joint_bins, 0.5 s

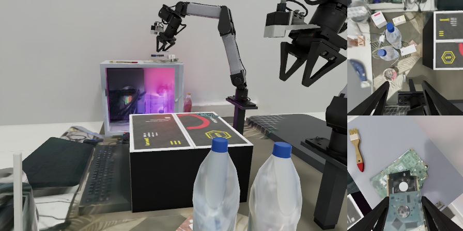R joints -33 108 118 -68 3 2, 384 -571 481, 42 -32 -85, -60 -80 0, 65. L joints 20 61 70 -76 9 18, 213 363 447, 41 -1 -91, -1 -100 1, 69. Camera 543 806 507, -16 -94 -29, -99 16 1

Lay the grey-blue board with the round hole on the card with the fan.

128 131 118 130 128 128 65 128 128 128 128 128 128 191
